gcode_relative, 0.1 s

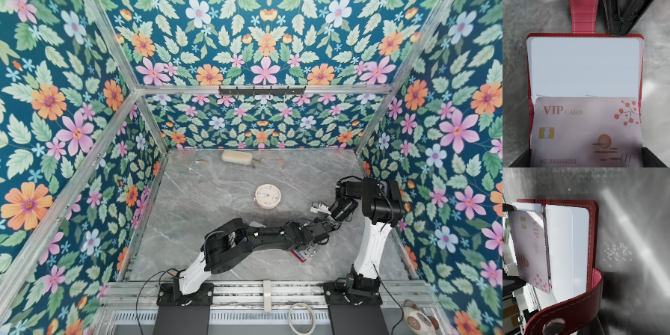R 232 -252 11, -47 63 -62, 46 -43 -78, 0. L 176 -150 38, 26 -28 -92, -73 -69 0, 84. Camera -110 62 911, 62 0 -78, 0 -100 0

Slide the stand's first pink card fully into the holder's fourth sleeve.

T2 G91 G1 X0.3 Y0.1 Z0.1 A0.0 B0.0 C0.0 S64.4
